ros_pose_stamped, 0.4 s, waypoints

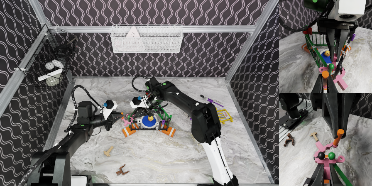R 327 90 150, -37 78 -50, 90 43 0, 10. L 317 158 171, 45 -84 -31, -87 -48 5, 9. Camera -125 56 891, 63 1 -78, 0 -100 -1
right_pose: {position: {x: 0.3267, y: 0.0897, z: 0.1498}, orientation: {x: -0.463, y: -0.731, z: -0.267, w: 0.424}}
right_gripper: {position: 0.0095}
left_pose: {position: {x: 0.3171, y: 0.1584, z: 0.1710}, orientation: {x: 0.706, y: -0.397, z: 0.494, w: 0.316}}
left_gripper: {position: 0.0088}

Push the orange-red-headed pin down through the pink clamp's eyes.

right_pose: {position: {x: 0.3274, y: 0.0891, z: 0.1496}, orientation: {x: -0.463, y: -0.729, z: -0.269, w: 0.427}}
right_gripper: {position: 0.0000}
left_pose: {position: {x: 0.3290, y: 0.1459, z: 0.1802}, orientation: {x: 0.678, y: -0.417, z: 0.518, w: 0.314}}
left_gripper: {position: 0.0000}
